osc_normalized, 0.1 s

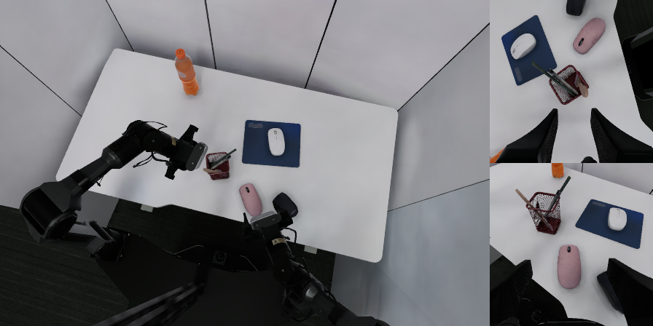R 194 -137 157, 68 46 -57, 57 -82 2, 89. L 294 90 218, 13 -39 -91, -95 22 -23, 39. Camera 51 -123 1105, 28 7 -96, 24 -97 0

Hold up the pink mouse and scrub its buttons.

[0.000, 0.000, 0.000, 0.000, 0.000, 0.000, -0.81, -0.005, 0.007, 0.020, 0.000, 0.000, 0.000, 0.20]
